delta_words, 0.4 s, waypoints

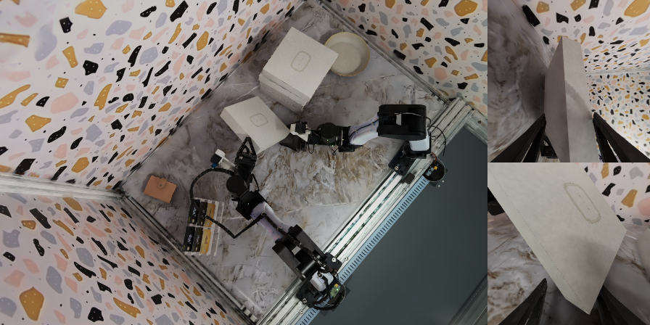R 158 1135 291, -95 30 13, 14 2 99, 66. L 11 1030 232, 12 15 98, 13 -98 13, 67. Camera 1164, 0 99 16, 100 0 0

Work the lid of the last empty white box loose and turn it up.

R right 2 down 5 tipright 1 close 1 L up 2 away 1 tipaway 0 close 1
